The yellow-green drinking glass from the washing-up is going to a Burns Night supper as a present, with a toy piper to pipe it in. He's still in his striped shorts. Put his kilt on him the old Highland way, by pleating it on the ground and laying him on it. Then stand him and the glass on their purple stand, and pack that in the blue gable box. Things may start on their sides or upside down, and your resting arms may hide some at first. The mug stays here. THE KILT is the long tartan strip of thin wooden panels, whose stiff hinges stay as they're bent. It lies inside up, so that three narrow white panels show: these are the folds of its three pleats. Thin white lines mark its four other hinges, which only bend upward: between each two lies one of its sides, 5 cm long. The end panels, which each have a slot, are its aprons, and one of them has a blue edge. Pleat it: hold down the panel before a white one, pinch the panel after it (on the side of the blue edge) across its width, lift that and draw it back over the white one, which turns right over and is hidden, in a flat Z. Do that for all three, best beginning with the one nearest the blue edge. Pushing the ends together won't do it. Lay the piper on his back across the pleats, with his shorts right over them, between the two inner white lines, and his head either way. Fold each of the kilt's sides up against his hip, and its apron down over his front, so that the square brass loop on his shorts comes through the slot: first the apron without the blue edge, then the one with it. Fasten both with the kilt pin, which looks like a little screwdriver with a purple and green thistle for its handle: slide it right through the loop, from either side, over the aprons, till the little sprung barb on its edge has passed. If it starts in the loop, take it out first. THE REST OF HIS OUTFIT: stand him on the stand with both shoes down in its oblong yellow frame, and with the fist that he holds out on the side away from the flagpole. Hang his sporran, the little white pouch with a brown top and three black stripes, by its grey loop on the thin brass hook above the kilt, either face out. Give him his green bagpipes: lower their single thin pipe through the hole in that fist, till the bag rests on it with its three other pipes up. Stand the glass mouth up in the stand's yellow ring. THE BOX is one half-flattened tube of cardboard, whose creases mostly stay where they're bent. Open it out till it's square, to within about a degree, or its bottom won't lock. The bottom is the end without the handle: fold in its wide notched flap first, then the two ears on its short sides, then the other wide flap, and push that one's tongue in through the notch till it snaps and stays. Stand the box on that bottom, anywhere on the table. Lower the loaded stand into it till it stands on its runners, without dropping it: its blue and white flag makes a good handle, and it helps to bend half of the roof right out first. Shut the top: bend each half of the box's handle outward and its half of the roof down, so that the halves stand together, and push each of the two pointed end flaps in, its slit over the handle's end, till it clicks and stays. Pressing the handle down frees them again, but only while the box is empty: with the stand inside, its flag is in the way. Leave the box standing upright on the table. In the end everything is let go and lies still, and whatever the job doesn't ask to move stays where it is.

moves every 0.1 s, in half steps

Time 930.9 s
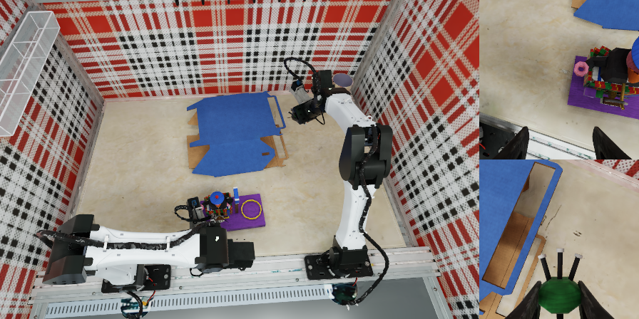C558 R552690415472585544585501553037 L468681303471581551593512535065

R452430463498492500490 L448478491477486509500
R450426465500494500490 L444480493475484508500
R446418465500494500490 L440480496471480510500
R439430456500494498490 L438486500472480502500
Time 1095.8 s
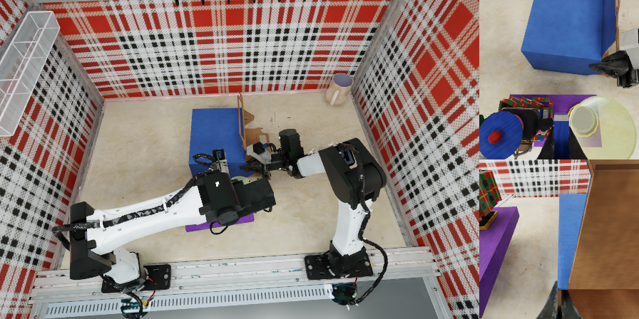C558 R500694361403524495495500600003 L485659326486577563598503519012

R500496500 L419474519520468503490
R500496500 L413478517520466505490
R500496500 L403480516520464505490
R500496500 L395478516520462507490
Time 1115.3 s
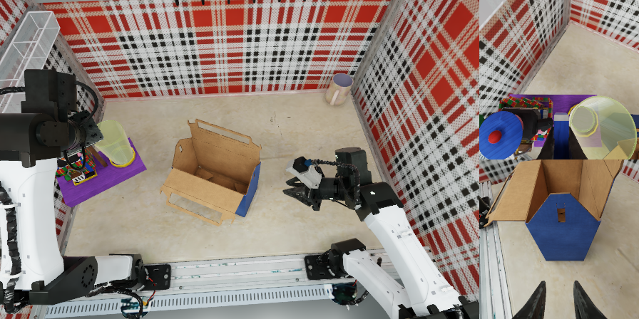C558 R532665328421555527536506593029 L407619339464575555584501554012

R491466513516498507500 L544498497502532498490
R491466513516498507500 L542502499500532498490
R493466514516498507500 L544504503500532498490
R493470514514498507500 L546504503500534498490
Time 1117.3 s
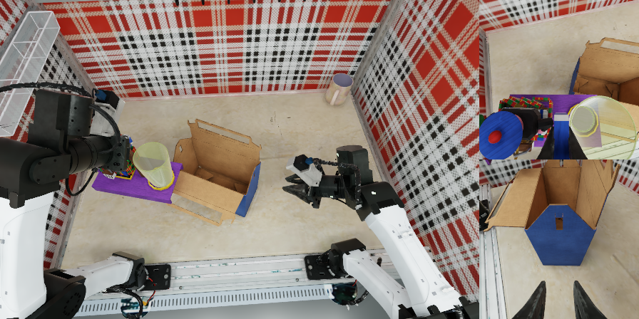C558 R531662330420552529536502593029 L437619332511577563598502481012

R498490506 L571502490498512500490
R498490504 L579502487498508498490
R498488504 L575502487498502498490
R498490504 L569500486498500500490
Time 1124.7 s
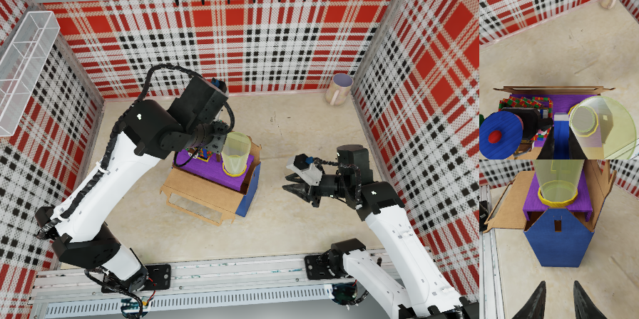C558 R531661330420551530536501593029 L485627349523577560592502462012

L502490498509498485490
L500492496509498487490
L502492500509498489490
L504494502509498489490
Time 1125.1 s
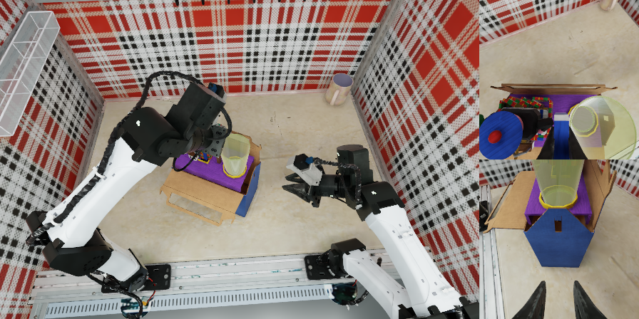C558 R531661330419551530536501593029 L485629348525575561593500462012

L504490502507498488490
L504490502507498490490
L502490502507498490490
L502488502507498490490
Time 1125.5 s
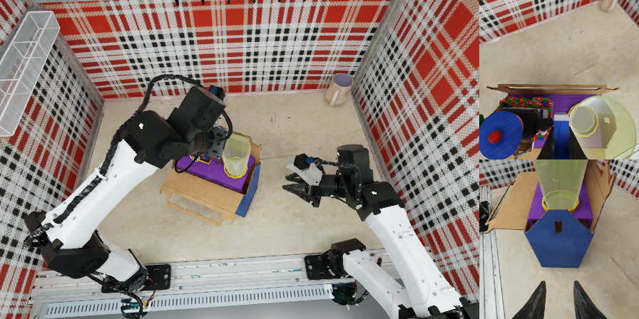C558 R531661330419551530535501593029 L485631349525575561593500463012

L500486500507498490490
L500488500504500494490
L500490500502502498490
L500490498
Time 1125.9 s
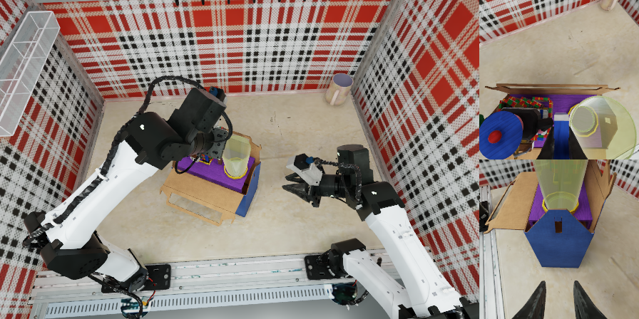C558 R531661330419551530535501593029 L485632349525575561593500462012

L500490498
L500490498
L500490498
L502490498
L502490498
L500490498
L500490498
L500490498
L502490498
L502490498
L500490498
L500490498
L502506496502502496490
L504522494504504492490
L500540496504502492490
L500546500504502492490
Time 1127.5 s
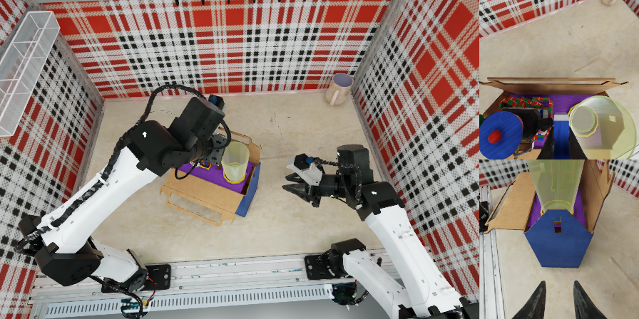C558 R531661330419551530536501593029 L484638347525576560592500462012

L504540506506502492490
L509538509508504493490
L507538508508504493490
L505538508506504492490
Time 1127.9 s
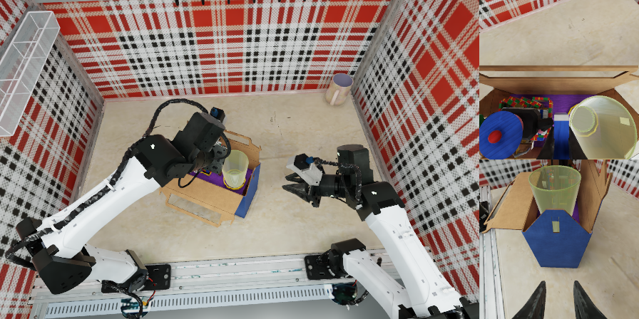C558 R531661330419551530536501593029 L484648347525576560592500461012

L505538508506502492490
L507536510506502492490
L505538510509500491490
L505538510509500491490
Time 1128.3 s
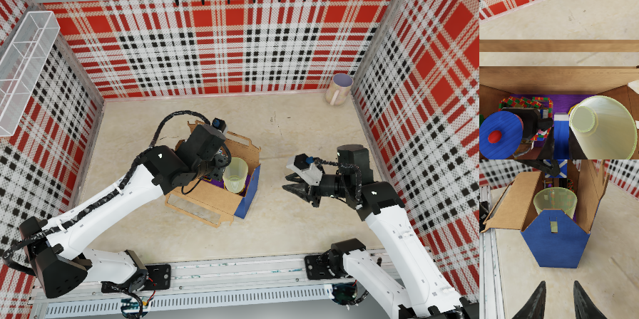C558 R531661330419551530536501593029 L484659347526576559592500460012

L505538510509500491490
L507534510509500491490
L507534510509500491490
L505536510507500490490
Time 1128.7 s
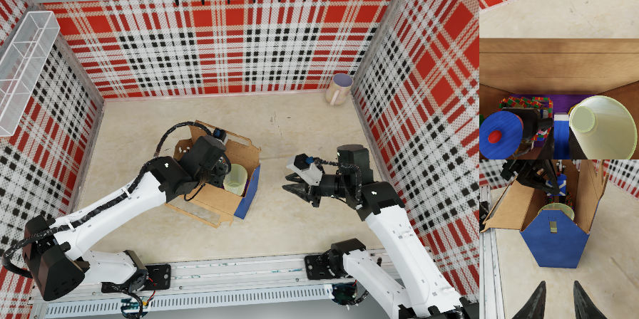C558 R531661330419551530536501593029 L484667347526576559592500460012

L505526510507500490490
L507516510507500490490
L507516512506500492490
L507524512504500494490
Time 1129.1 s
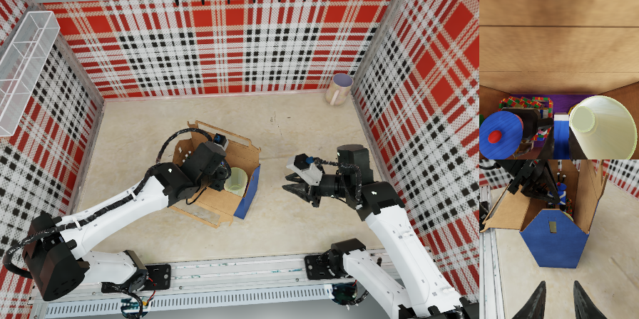C558 R531661330419551530536501593029 L484672347527576560592499460012

L503526510
L502528506500500498490
L496528500496500502490
L490532495494500506490
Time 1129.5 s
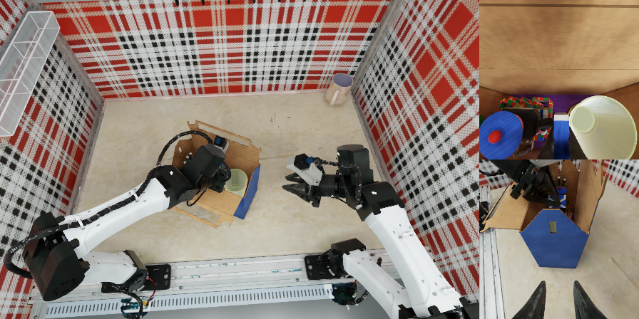C558 R531661330419551530536501593029 L484674347527575560592499460012

L487538491492500507490
L485542489489500509490
L485542489489500509490
L487542489489500509490
L490528495494498506490
L496516500498496502490
L496518500
L496518500
L494518500
L494518500
L494518500
L494518500
L494518502
L494518502
L496518500
L496516500
L496518500
L496518500
L496518500
L496518500
L496518500
L496516500
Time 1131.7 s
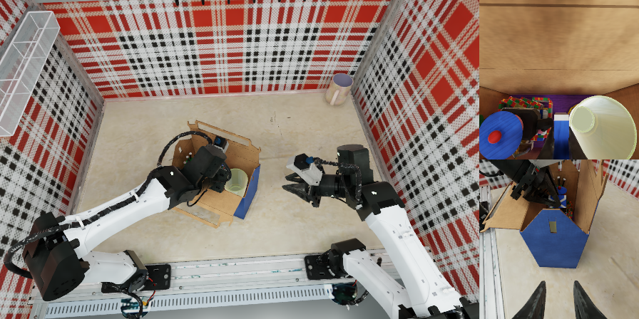C558 R531661330419551530536501593029 L484674347527575561592499460012

L496516498
L494516498
L496516498
L496516498
L494516498
L494516498494500502523
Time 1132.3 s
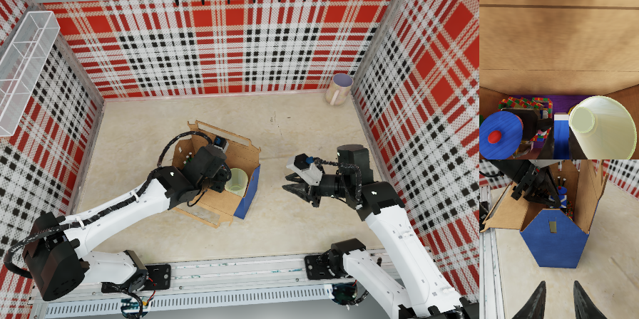C558 R531661330419551530536501593029 L485674348527574562592499461013

L496516496494500502523
L494516496494500504518
L487526485487500509500
L483532481485500511500
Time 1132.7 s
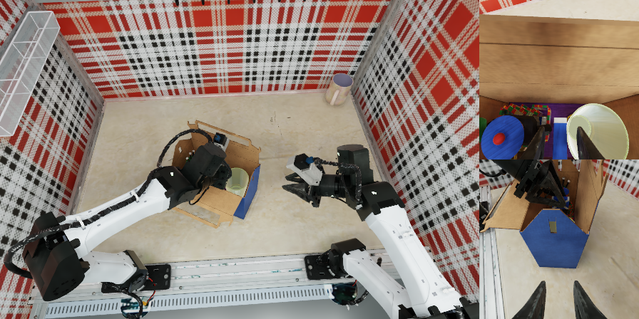C558 R531661330419551530536501593029 L486672350529570565592497461033

L483534479485502511500
L483536479483502511500
L481536479483502513500
L481538477483502513500
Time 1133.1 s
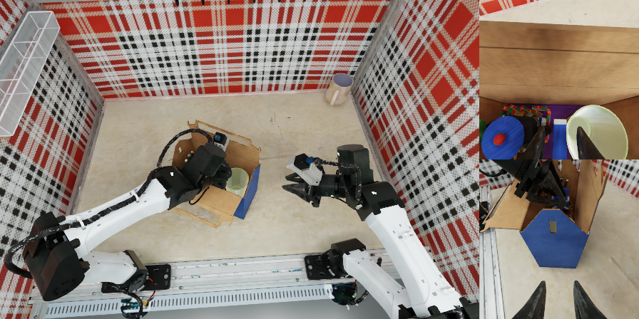C558 R531661330419551530536501593029 L486671350530570565592497462033

L481538477483502513500
L481538477483502513500
L481538477483502513500
L481538477483502513500
L481538477483502513500
L481536477483502513500
L485532481485502511500
L489524485490502507500
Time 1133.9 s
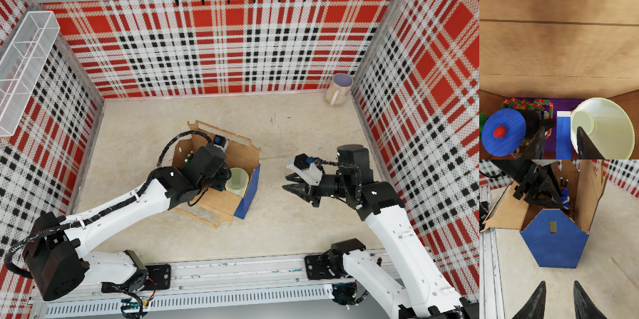C558 R531661330419551530536501593029 L485674349528573563592498462033

L493520488492502505500
L493516490492502505500
L495514492492502505500
L495514492492502505500
L495514490492502505500
L495514490492502505500
L495514490492502505500
L495514492492502505500
L495514490492502505500
L495512492492502505500
L495512492492502505500
L495512492492502505500
R477516489504498506500 L493510484490504505500
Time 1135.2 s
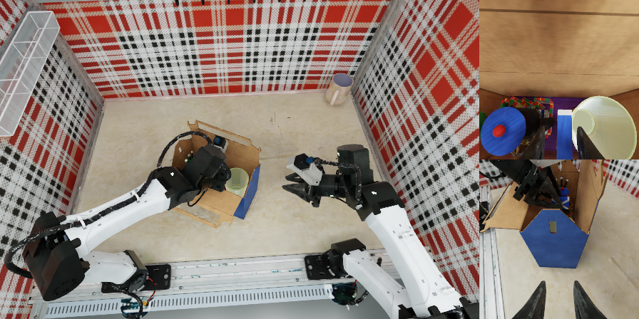C558 R531661330419550530535501594029 L485674348527573562592498462033

R455532477505498514500 L494506476486506507500
R451544475505500514500 L494504474486506507500
R449546481503504518500 L491490479490502507500
R445534489507508522500 L489476487498500506500
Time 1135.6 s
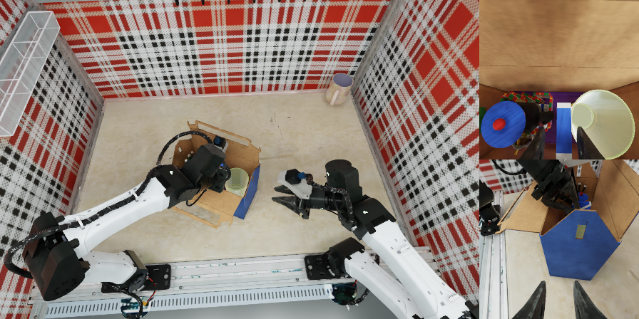C558 R522667322413543526529500596029 L484674346526577559592499460033

R448530491507508522500 L491470491502498506500
R448528493506510524500 L491458487504498502500
R446524497508510527500 L489446481504496498500
R448526497508510525500 L489438481506494494500
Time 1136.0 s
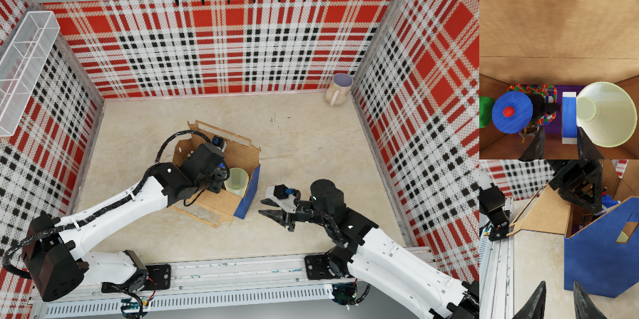C558 R513674316409535522524503597029 L482672344524579557592500462033

R444522493510510527470 L488428467508496495500
R440516492512510531470 L483428457508498497500
R448508495512510531489 L483436457508498497500
R471486510512514527500 L473436450506498498500
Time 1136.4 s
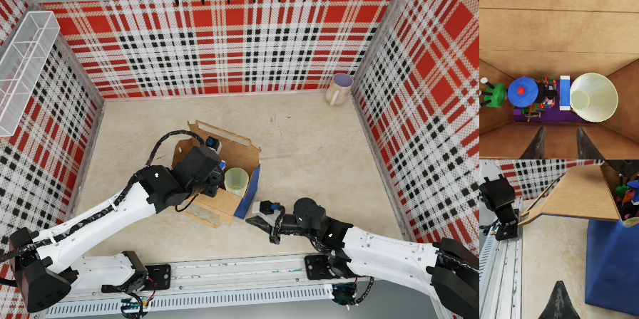C558 R504685310407531517520505598000 L480665338525578558592499462033

R489460523514516527500 L466438442506496498500
R499452524514514525500 L464438440506498500500
R501468514509508515500 L463438454498508504500
R504482506507502508500 L462440470489520509500
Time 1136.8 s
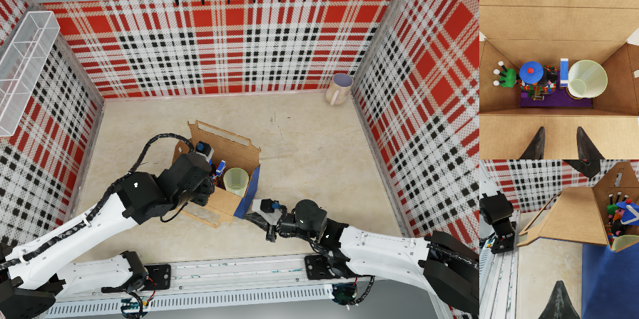C558 R502679311405521521522502597000 L475657330526578557592499460033

R504490504506502504500 L464442492479532513500
R504494504504502504500 L464448504473544516500
R504496504504504502500 L465462514473554512500
R504496504504504502500 L467474514476562506500
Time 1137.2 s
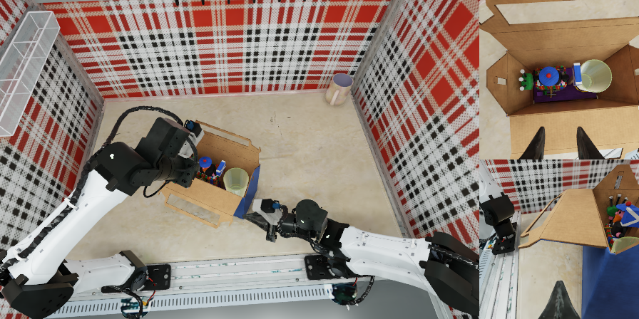C558 R502678311404520521522502598000 L467648336527585545587498451033

R504496506504504502500 L467484514484564493466
R504498506504504502500 L473484516493568480466
R504498506 L477486523500568470487
R504498506 L480482529506568462500
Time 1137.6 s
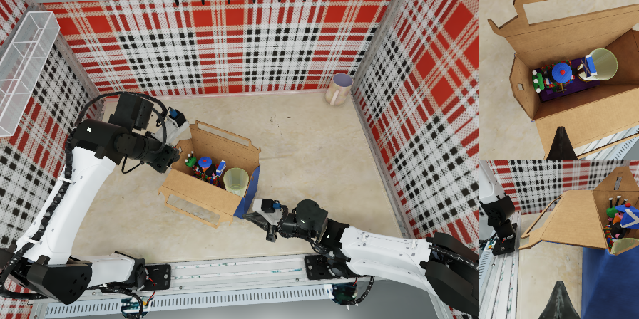C558 R502678311404520521522502598000 L456649344544585530573486433000

R504500506 L486480533510568461500
R504498506 L488480531515568459500
R504498506 L490490535525562457500
R504500506 L488500537533554458500
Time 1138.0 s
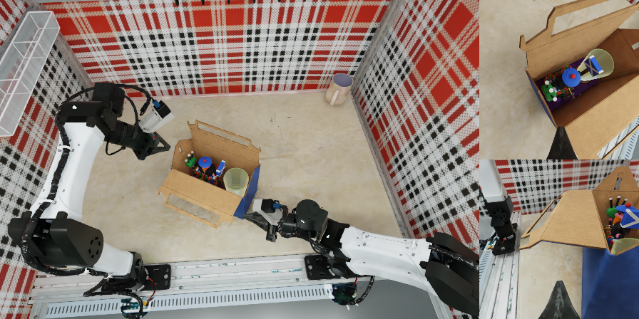C558 R502678311404520521522502598000 L449651352561576522556479420000

R504500506 L501496520530540466500
R504498506 L505506514534532466500
R504500506 L501518518540526462500
R504498506 L493530524545522457500
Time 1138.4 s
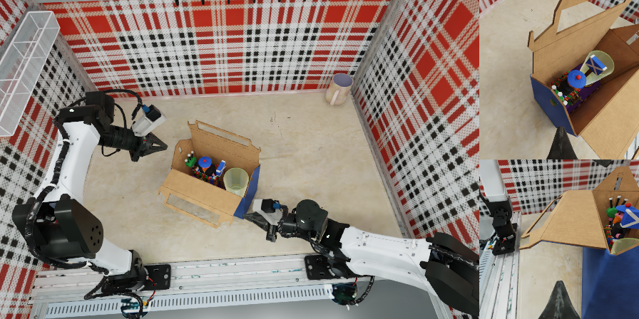C558 R502678311404520521522502598000 L446656356573564523543482412000

R504498506 L486530531551518455500
R483492519504508504500 L500508526544518465500
R464484532504510506500 L511490519534516476500
R449478539505510508500 L515466513531512490500
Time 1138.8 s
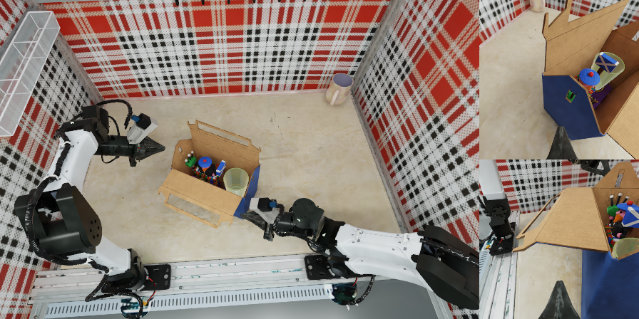C558 R499680313405523521522503597000 L443662359581552528538490408000

R445468539507510510500 L514460507526508498500
R461450522507510512500 L514464503520506497500
R475442508505508508500 L514464499516506497500
R490438501504508506500 L512468497512506495500
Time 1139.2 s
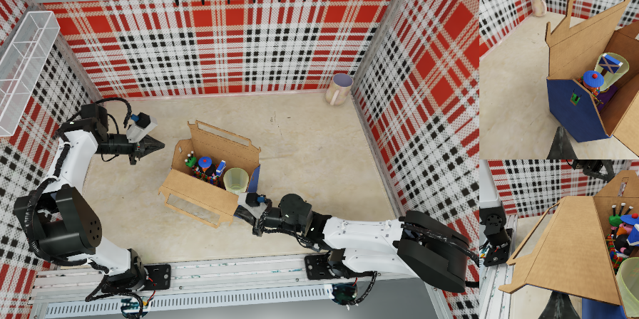C558 R492675315404520522523501597000 L442661361581551530538495407000

R498444500502508502500 L512470495510504495500
R504452504500506498500 L512470495510504495500
R505460508502502496500 L514470495510506495500
R507470512 L514470493510506495500
